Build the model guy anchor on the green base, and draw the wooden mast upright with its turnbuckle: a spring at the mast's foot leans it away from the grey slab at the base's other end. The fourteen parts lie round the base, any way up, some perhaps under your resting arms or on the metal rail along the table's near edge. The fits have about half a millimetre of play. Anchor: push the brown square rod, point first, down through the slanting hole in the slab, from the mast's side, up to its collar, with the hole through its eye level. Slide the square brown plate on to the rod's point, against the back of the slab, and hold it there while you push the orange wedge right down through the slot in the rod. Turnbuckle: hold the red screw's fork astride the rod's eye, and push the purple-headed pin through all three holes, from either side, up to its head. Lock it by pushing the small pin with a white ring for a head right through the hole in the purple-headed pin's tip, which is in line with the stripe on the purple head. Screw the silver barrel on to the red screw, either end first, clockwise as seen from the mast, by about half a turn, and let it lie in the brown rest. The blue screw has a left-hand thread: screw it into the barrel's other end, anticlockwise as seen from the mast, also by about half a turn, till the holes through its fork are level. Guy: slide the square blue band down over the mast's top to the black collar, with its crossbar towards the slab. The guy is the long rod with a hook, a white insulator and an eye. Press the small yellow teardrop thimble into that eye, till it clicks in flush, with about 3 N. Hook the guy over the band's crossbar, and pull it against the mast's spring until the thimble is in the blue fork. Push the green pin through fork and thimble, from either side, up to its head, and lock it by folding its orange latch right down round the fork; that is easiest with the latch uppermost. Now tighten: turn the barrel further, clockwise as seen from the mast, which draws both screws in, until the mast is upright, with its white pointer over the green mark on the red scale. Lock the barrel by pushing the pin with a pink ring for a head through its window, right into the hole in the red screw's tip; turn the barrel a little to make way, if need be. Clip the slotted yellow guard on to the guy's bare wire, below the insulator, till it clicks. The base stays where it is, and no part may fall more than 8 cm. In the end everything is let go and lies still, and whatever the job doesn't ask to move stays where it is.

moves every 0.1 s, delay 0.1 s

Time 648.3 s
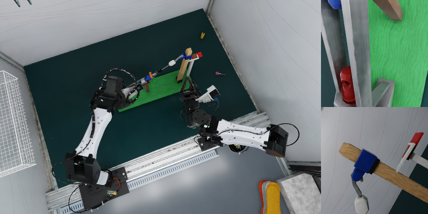C576 R529703333493496600547588507058 L456740327518585550546538420063

L502489515532491500500
L502488515533491500500
L502487516533492500500
L501487517533492500500
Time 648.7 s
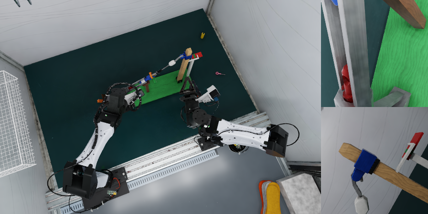C576 R529703333493496600547588507058 L456741327512569572550558436063

L501486517533493500500
L502485517531494501500
L502484517529495501500
L501485517525495501500
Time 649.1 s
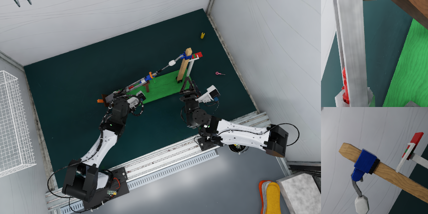C576 R529703333493496600547588507058 L457743329508548587551573455063

L499487515520496501500
L498488511515496501500
L499488507511497500500
L500492504507498500500
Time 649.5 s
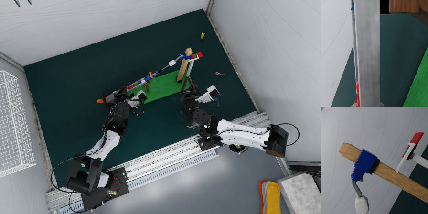C576 R529703333493496600547588507058 L457741332505534594552579468063

L500498502504499500500
L499501501503499501500
hold
L499502500
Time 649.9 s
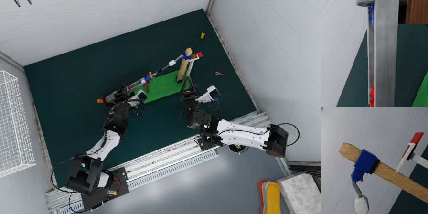C576 R529703333493496600547588507058 L457739333505531595552580471063

L499503500
L499503500
L499503500
L499503500
L499503500
L499503500
L500503501
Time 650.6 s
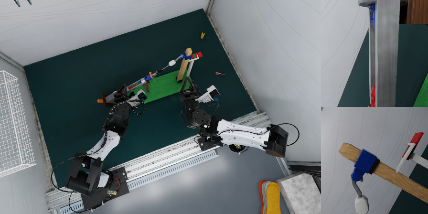C576 R529703333493496600547588507058 L457739333505530595552581472063

L500502501
hold
hold
hold
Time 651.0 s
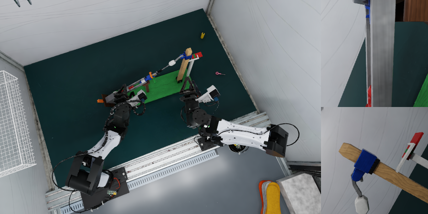C576 R529703333493496600547588507058 L457739333504530595552581473063

hold
hold
hold
L500501500500500500460
L500501500500500500460
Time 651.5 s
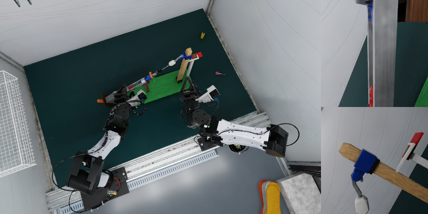C576 R529703333493496600547588507058 L457739333504529596552581473054

L500501500500500500460
L500501500500500500471
L500501500499500500472
L500500500499500500472
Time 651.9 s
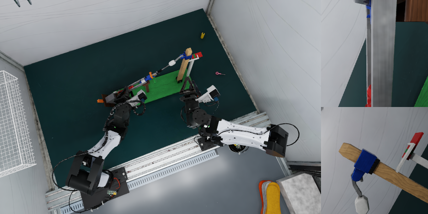C576 R529703333493496600547588507058 L457739333504529596552581473029

L500501500
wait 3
L499501500493503498490
L498501500486506495490
L499502500480510494490
L502503498476512492490
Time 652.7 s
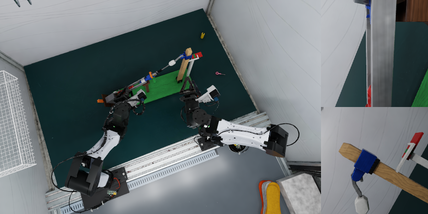C576 R529703333493496600547588507058 L457739333507534594553579468029

L503504497475513492490
L504504496475514492490
L504504496475514493490
L504504496476515493490
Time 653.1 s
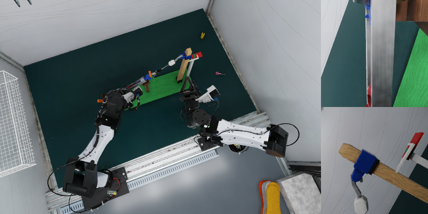C576 R529703333493496600547588507058 L456739334520553582555564446029

L504504495476515493490
L504504495477514492490
L504503495477513492490
L504503495477513492490
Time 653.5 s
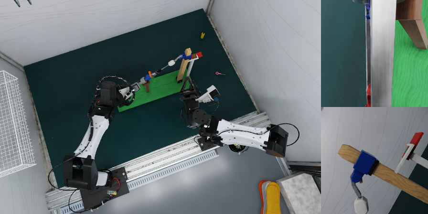C576 R529703333493496600547588507058 L456739334533569565550545426029

L504502494477513492490
L504502494477513491490
L504502494478513491490
L504501494478513491490
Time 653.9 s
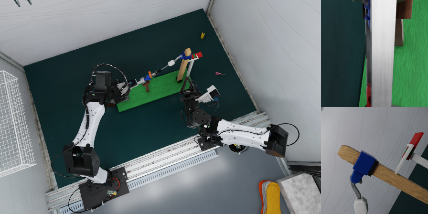C576 R529703333493496600547588507058 L456740334545578542544522413029

L504501494478513491490
L504501493478513491490
L504500493479513491490
L503500493479513491490
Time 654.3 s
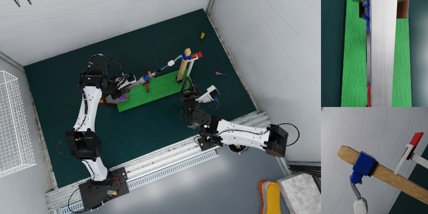C576 R529703333493496600547588507058 L456740334555581518535497406029

L503500493485509493490
L504499494491505493490
L504499495496502495490
L503499496497501495490
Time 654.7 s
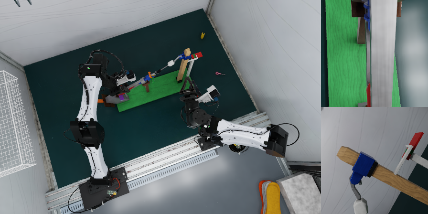C576 R529703333493496600547588507058 L456740334558581503526484405029

L504499497497501495536
L504499497497501495536
L504499497497501495529
L504497496497501495500
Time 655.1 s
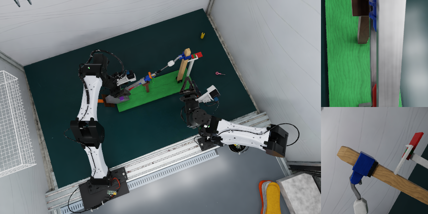C576 R529703333493496600547588507058 L456741334559581502526484405063

L504494495497500495500
L503494495497500495500
L504494495497500495500
L503492495504497499500
L503491495511494503500
L502487493516491506500
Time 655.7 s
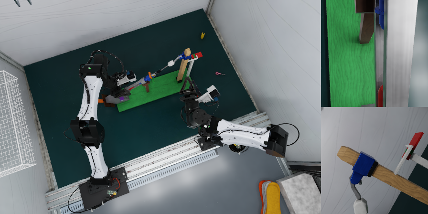C576 R529703333493496600547588507058 L456744334558581503526485405063

L500474501523489509500
L501469508527488510500
L499474509527487510500
L497482508525486511500
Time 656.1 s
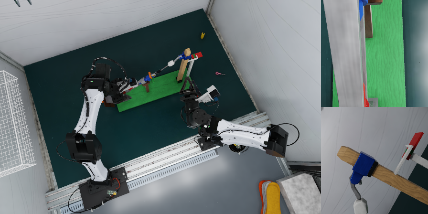C576 R529703333493496600547588507058 L457742330548585522535505406063

L496485508524485511500
L496484510525484511500
L496482509525484510500
L496481508525483510500
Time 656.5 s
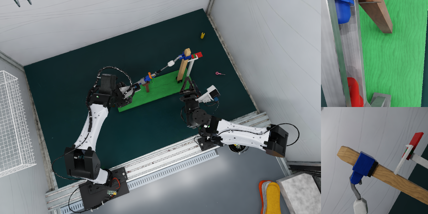C576 R529703333493496600547588507058 L457742329533583545543529414063

L497480507525483509500
L497481507525483509500
L497482506525483509500
L497483506525482508500
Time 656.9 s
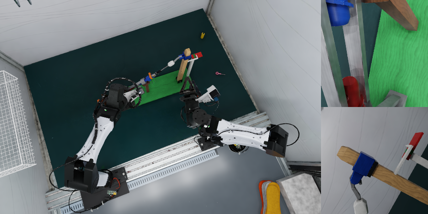C576 R529703333493496600547588507058 L457742329515574565548553430063

L497483506525482508500
L497483505525482507500
L497483505525482507500
L497483505525482506500
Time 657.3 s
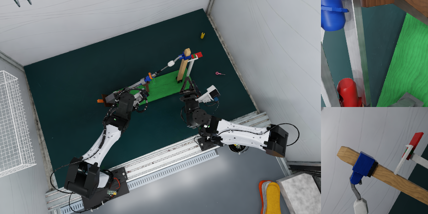C576 R529703333493496600547588507058 L458743329496559581549572450063

L496485506525482506500
L495488508525481506500
L492490508525480506500
L491489507525480506500
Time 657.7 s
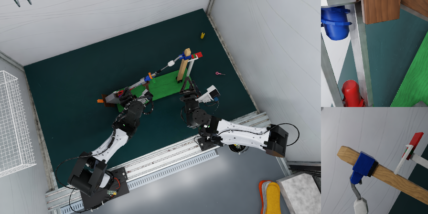C576 R529703333493496600547588507058 L459742330480539590547584474063

L491489506525480506500
L490488506523482505500
L490487505521483504500
L491487503517487503500
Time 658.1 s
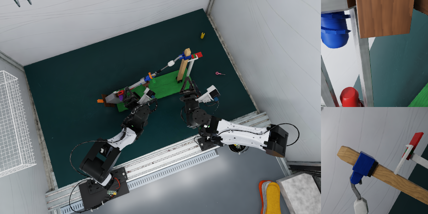C576 R529703333493496600547588507058 L459743332462517591542591500063

L492487502514489502500
L495486501511493500500
L497486501508496499500
L499487501506498498500
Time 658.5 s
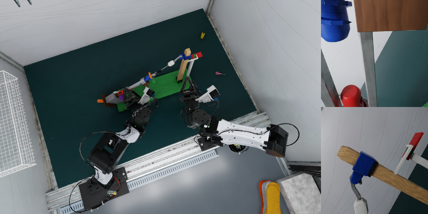C576 R529703333493496600547588507058 L457743333454506588538591514063

L499491501504499499500
L500494502
L500496502
L500497501
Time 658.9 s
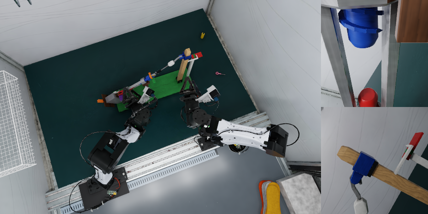C576 R529703333493496600547588507058 L457741333453504588539591517063

L500498501
L500498501
L500498501
L500498501
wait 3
L500499501
hold
hold
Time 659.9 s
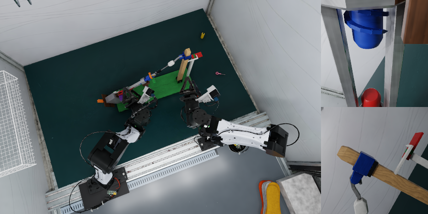C576 R529703333493496600547588507058 L457740333453503588539590518063

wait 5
L500498501
hold
hold
hold
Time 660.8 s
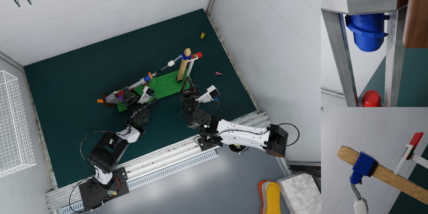C576 R529703333493496600547588507058 L457740333453503588539590518063

hold
L500499500500500500460
L500500500500500500460
L500500500500500500460
L501502500499500500471
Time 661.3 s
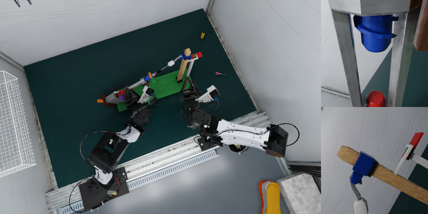C576 R529703333493496600547588507058 L457740333452502588539590519029

L501502501499501500472
L501502501499501500472
hold
L501502500
L501502500
L501502500
L501502500
L501502500
L501502500
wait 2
L499502501492503498490
L497502501484507495490
L498503500478511494490
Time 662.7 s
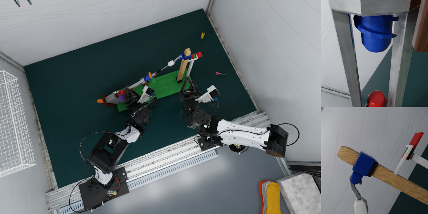C576 R529703333493496600547588507058 L457740333453505588540590517029

L500503500475513492490
L501504500475513491490
L502504499474513491490
L502504498474514490490
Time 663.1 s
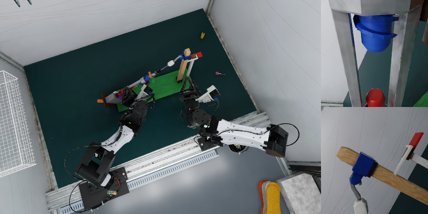C576 R529703333493496600547588507058 L456740333464528589547588491029

L502504498474514491490
L502504497474515491490
L502503497474515492490
L502503497474516492490
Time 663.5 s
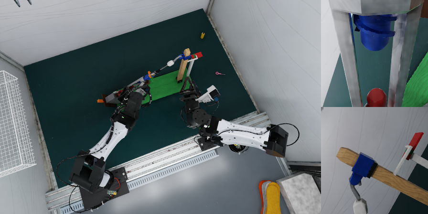C576 R529703333493496600547588507058 L456740334478552582554577466029

L503503496474517493490
L503503497475516493490
L503503497476516493490
L503503496476516493490
